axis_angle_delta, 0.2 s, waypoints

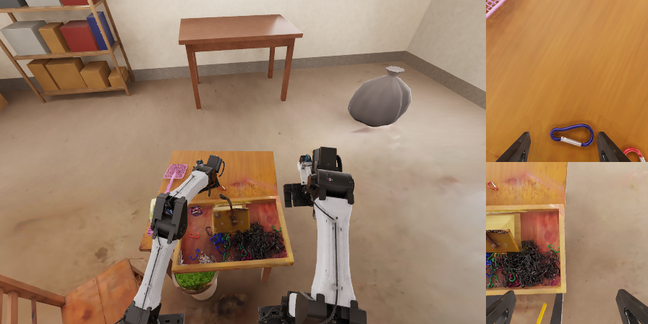R 273 -278 302, 48 0 -88, -2 -100 -1, 95. L 567 81 16, 47 23 -85, 38 -93 -4, 64. Camera -114 -64 876, 70 -4 -72, -7 -100 0

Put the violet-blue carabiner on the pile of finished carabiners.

right position: 0.0 0.0 0.0
left position: 0.2 -0.4 -0.7; rotation: -0.14 -0.91 -0.39 0.5; gripper: 6.4
